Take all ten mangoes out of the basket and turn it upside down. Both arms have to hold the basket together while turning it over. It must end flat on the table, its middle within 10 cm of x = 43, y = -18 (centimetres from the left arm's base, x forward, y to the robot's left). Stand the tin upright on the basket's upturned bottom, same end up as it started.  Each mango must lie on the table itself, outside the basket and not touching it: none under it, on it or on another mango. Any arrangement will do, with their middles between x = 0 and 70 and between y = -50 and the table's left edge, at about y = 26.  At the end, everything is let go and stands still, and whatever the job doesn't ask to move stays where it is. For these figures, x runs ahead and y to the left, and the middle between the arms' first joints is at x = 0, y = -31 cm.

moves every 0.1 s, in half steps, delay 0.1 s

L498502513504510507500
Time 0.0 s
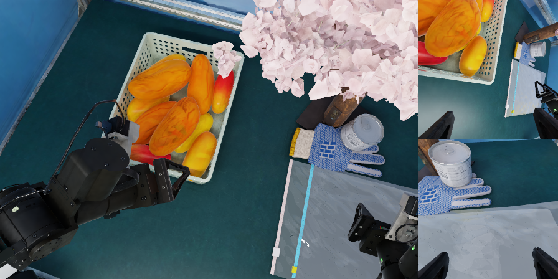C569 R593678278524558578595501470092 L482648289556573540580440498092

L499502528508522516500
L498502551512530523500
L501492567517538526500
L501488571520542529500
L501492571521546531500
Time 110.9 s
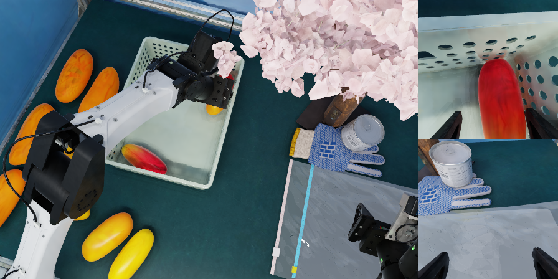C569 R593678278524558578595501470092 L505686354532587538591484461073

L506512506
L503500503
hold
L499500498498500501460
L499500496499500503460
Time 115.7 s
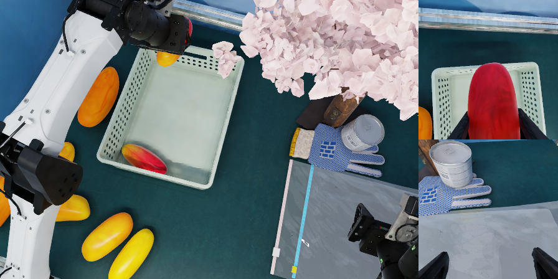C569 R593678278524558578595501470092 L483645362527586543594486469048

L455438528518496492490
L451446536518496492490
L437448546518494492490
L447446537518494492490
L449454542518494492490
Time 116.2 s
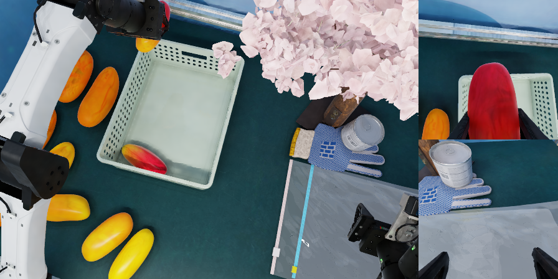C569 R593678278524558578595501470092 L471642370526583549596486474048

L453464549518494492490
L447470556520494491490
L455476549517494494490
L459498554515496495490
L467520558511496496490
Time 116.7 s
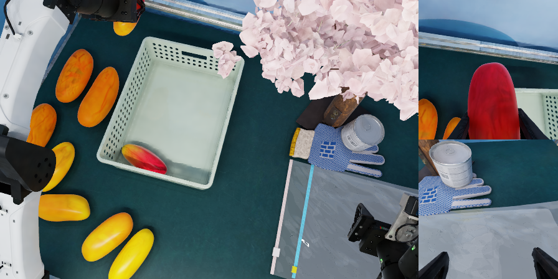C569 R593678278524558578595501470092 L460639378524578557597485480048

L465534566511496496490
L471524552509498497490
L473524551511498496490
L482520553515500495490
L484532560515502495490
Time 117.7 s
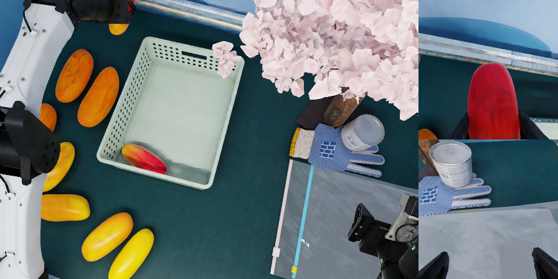C569 R593678278524558578595501470092 L450658395523575562597484483048

L484578535509500497490
L485580524508500497490
L490562520509500497490
L495556516509502497490
L498540513508502497490
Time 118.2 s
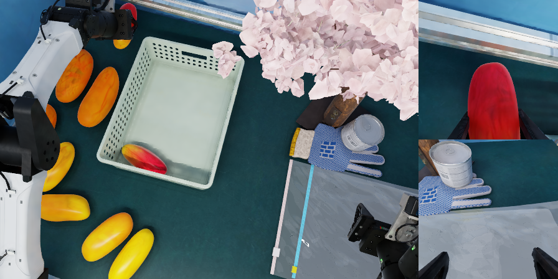C569 R593678278524558578595501470092 L448677397522576561598484485048

L499536509504502499490
L498532507504502499490
L496526501501502497490
L497522499499502498490
L498508501499502498516
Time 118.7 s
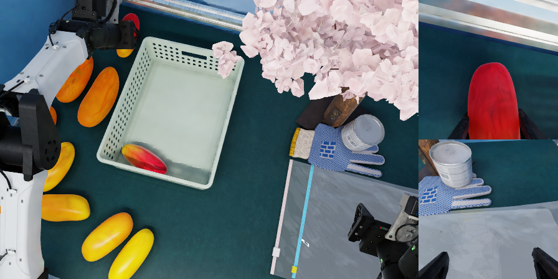C569 R593678278524558578595501470092 L447685396522577561598484485048

L497498503499502498516
L494484494497502499515
L493470485
L493436479497504499500
L494400475500506500500
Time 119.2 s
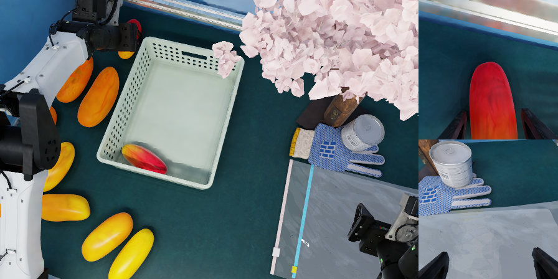C569 R593678278524558578595501470092 L447686395522578558598484485062

L501358466509520501500
L501360478515520499500
L508346474521530499500
L511382452518534502500
L514414423512538504500
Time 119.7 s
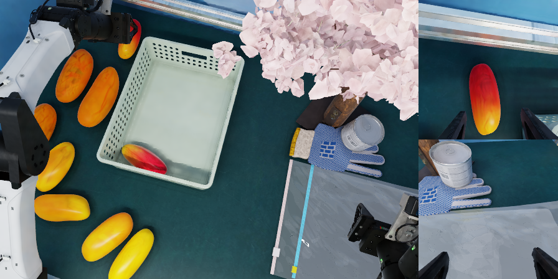C569 R593678278524558578595501470092 L447671391526577558596486475062

L516428416510538505500
L518430433516546503500
L516434448518552504500
L515444451518556504500
L512454447516558505500
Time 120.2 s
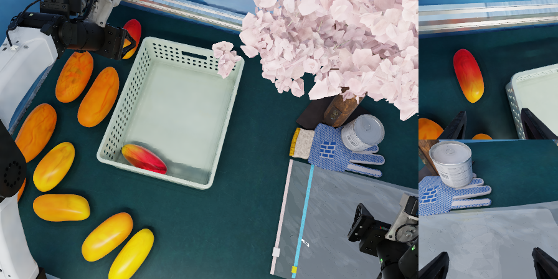C569 R593678278524558578595501470092 L449665377537578551587490452062

L513458437515560506500
L514456430515560506500
L515456425515560506500
L516456421515560506500
L517458418514562504505
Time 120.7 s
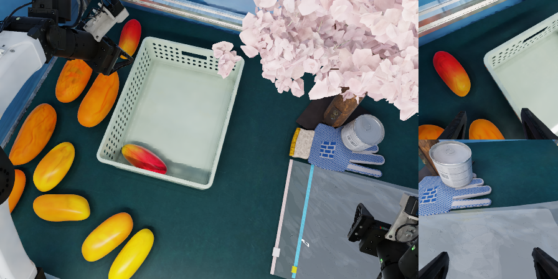C569 R593678278524558578595501470092 L450664367548578541567498426062

L516462415512562504505
L515464413512562504500
L514466409509560503500
L515466406509560503500
L513466407509560503500
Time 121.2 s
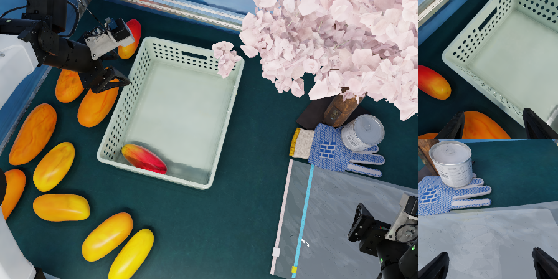C569 R593678278524558578595501470092 L452663354555579526537505407067

L513468407509560503500
L515468406509560501500
L518470408507560502505
L518470408507560502505
L518470410505560503500
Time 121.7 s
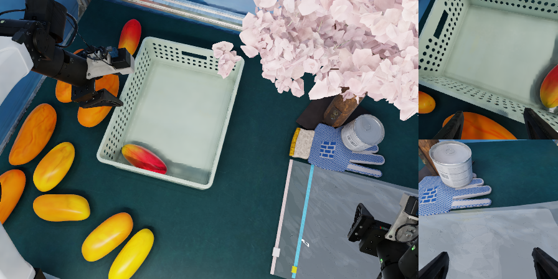C569 R593678278524558578595501470092 L452663342556582511504510401070

L519468411505560503500
L521468417507560502500
L518468427509558503500
L517468425510552505500
L514470423510544505500
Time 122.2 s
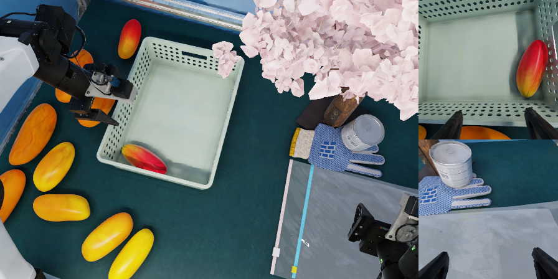C569 R593678278524558578595501470092 L455664331554584495470513406071

L512472424508534504500
L509476427503526503500
L504480444501518502500
L504484450498514501500
L506484454496512501500
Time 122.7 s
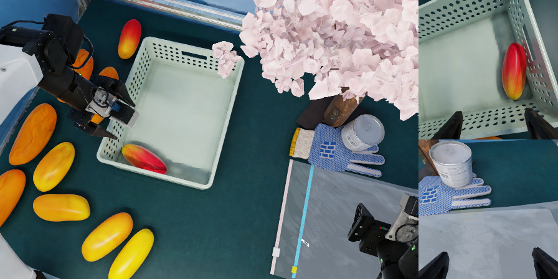C569 R593678278524558578595501470092 L456663322550586490453518414071

L507482453496510501500
L508480455496510501500
L507480453496508499500
L506480454496508499500
L505482458496506499500
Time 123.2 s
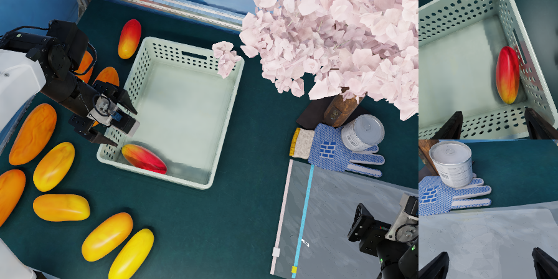C569 R593678278524558578595501470092 L457663318549586487448517416071

L505480465496506499500
L503480472
L504480473
L504480473
L502478474
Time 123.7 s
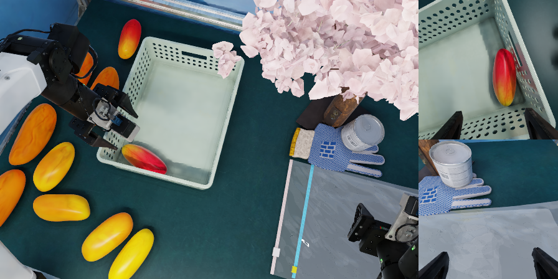C569 R593678278524558578595501470092 L457663317549586486447517417071

L502480476
L500486481
L501494489
L500500494
hold
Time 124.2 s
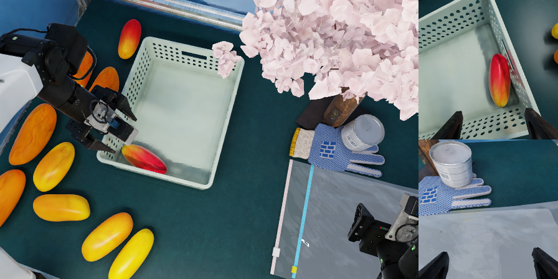C569 R593678278524558578595501470092 L458660314548586484446516417071

hold
hold
hold
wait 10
L497508503501494515500
L491516505501488529500
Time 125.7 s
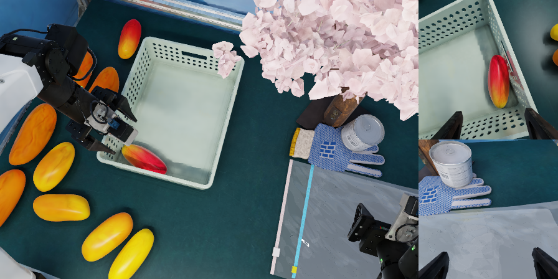C569 R593678278524558578595501470092 L458661314549586484446515417071

L491520505503486546500
L489520506505484558500
L494516515511484558500
L499510528516484554500
L506534532515486539500
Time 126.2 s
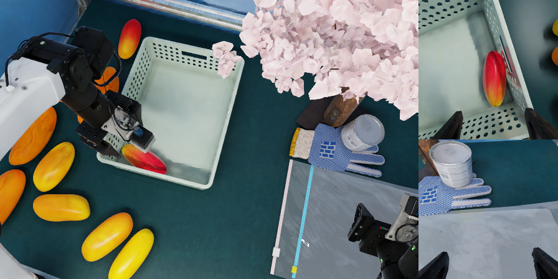C569 R593678278524558578595501470092 L460663312529595486445505416071

L513562533515488527500
L510570528510490518500
L504584520506492513500
L503586516505494509500
L500572513504496507500
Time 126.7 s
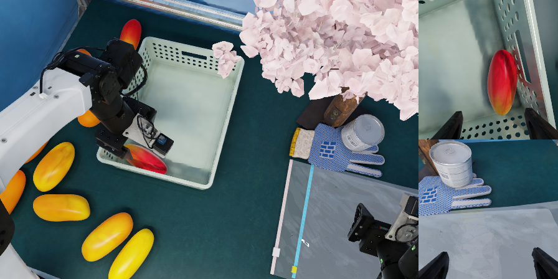C569 R593678278524558578595501470092 L464673313519598491447502415071

L499564511504496507500
L499556511504496507500
L500558506503496508500
L499562503501498510500
L495550497497498511500
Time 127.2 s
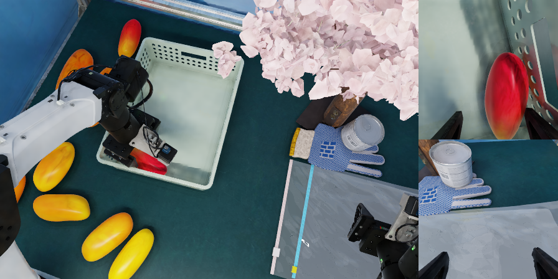C569 R593678278524558578595501470092 L464683313519598491447503415071

L490534495496498512500
L489522497497496511500
L487516498499496511500
L485516494497496511460
L484514491496498512460
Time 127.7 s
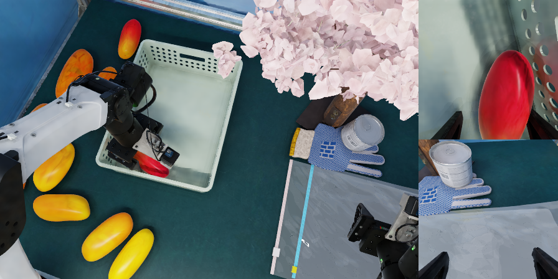C569 R593678278524558578595501470092 L465687312518598490447501415063

L479492488494498513460
L476472485492498513460
L477440487492498513460
L479412494496498512460
L484386501501498510490
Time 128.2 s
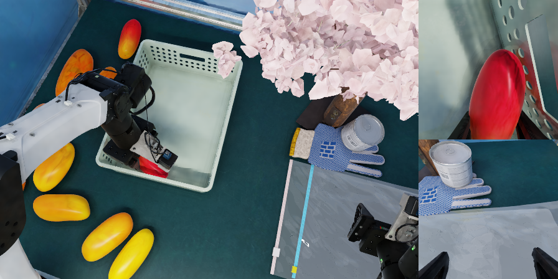C569 R593678278524558578595501470092 L463684309516598484447495415047

L483374499503498508490
L488388508506498506490
L492406515510498505490
L489444510506498506490
L486468503504498507490
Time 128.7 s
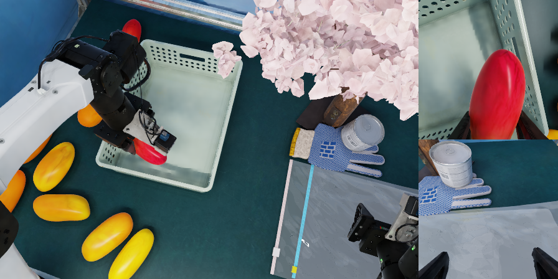C569 R593678278524558578595501470092 L465665312517598488447499415047

L483484499503498508490
L486486503504498507490
L487486506504498507490
L487486506506498506490
L490486508506498504490
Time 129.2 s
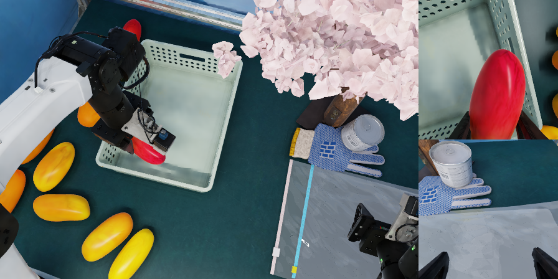C569 R593678278524558578595501470092 L464663312516598487447497415047

L492488507506498504490
L496492506
L497496505
hold
hold
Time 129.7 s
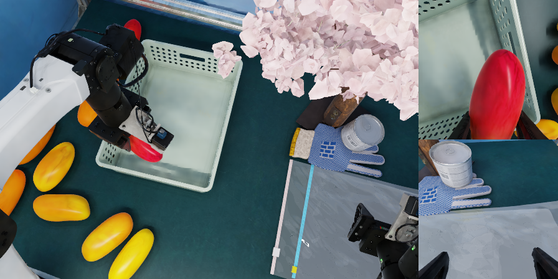C569 R593678278524558578595501470092 L463662313513599490447498415047

hold
hold
L510488480497494499490
L520476458497490499490
L530470433497488499490
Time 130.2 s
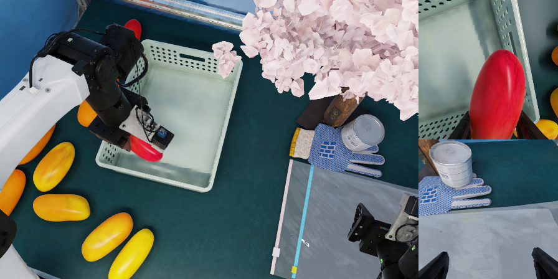C569 R593678278524558578595501470092 L463661312514599490449498414047

L538474413497488499490
L540488411496490499490
L538500413494488502490
L540506417494486502490
L538508420496486501490
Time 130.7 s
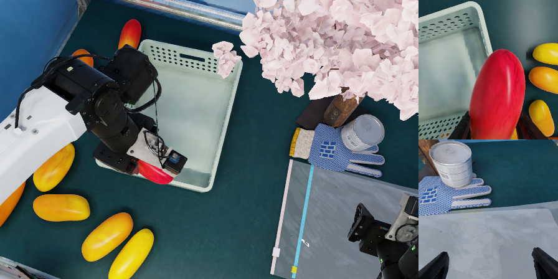C569 R593678278524558578595501470092 L470654297514599492453500412047

L539510421497488499490
L540510423499488498490
L540512425499488498490
L545514426499488498490
L545518428501486497490
